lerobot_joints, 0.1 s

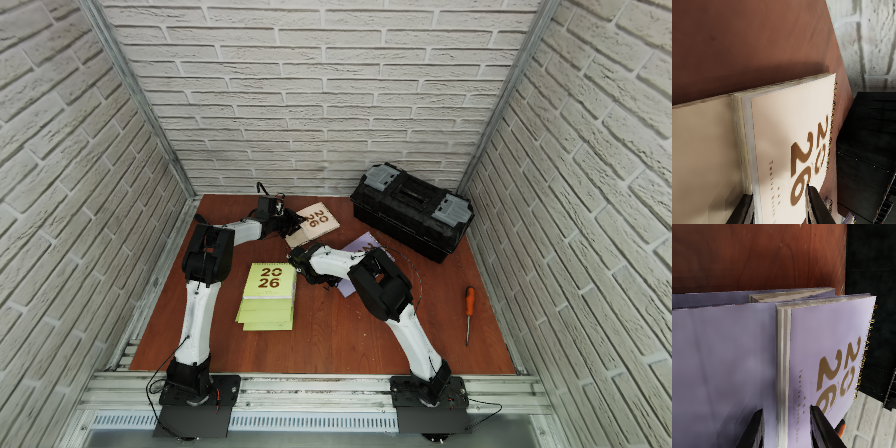R joints 48 130 93 -59 51 13, 366 -97 44, 52 -58 -62, 37 -51 78, 31. L joints -13 140 97 1 29 -61, 572 83 26, 52 -63 -57, 30 -49 82, 31. Camera -130 -50 876, 63 0 -77, 0 -100 1
{"right_j1.pos": 47.7, "right_j2.pos": 130.1, "right_j3.pos": 92.6, "right_j4.pos": -59.4, "right_j5.pos": 51.5, "right_j6.pos": 12.9, "right_grip.pos": 34, "left_j1.pos": -13.2, "left_j2.pos": 139.5, "left_j3.pos": 97.0, "left_j4.pos": 1.1, "left_j5.pos": 29.5, "left_j6.pos": -60.9, "left_grip.pos": 33}

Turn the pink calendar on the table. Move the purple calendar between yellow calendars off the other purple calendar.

{"right_j1.pos": 46.0, "right_j2.pos": 127.8, "right_j3.pos": 91.7, "right_j4.pos": -59.3, "right_j5.pos": 51.4, "right_j6.pos": 11.1, "right_grip.pos": 33, "left_j1.pos": -14.2, "left_j2.pos": 141.0, "left_j3.pos": 99.8, "left_j4.pos": -2.1, "left_j5.pos": 28.8, "left_j6.pos": -61.6, "left_grip.pos": 32}
